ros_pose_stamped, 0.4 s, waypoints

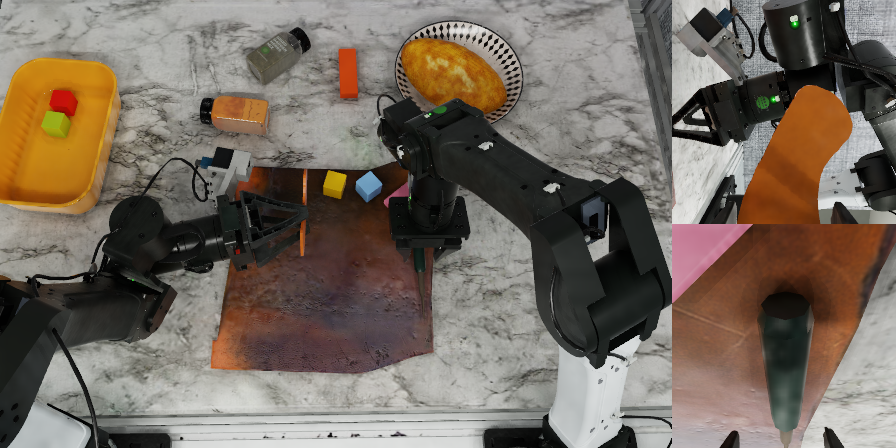R 273 -136 38, -28 0 -96, 0 -100 0, 40. L 272 34 171, 21 -98 0, 1 0 100, 47. Camera 4 3 863, 36 -2 -93, -1 -100 2
right_pose: {position: {x: 0.2732, y: -0.1359, z: 0.0377}, orientation: {x: 0.990, y: 0.000, z: -0.141, w: 0.000}}
right_gripper: {position: 0.0397}
left_pose: {position: {x: 0.2725, y: 0.0340, z: 0.1711}, orientation: {x: 0.703, y: 0.079, z: 0.073, w: 0.703}}
left_gripper: {position: 0.0469}

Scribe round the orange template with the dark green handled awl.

right_pose: {position: {x: 0.2681, y: -0.1360, z: 0.0166}, orientation: {x: 0.990, y: 0.001, z: -0.144, w: 0.002}}
right_gripper: {position: 0.0394}
left_pose: {position: {x: 0.2683, y: 0.0644, z: 0.1072}, orientation: {x: 0.796, y: 0.206, z: 0.059, w: 0.567}}
left_gripper: {position: 0.0034}
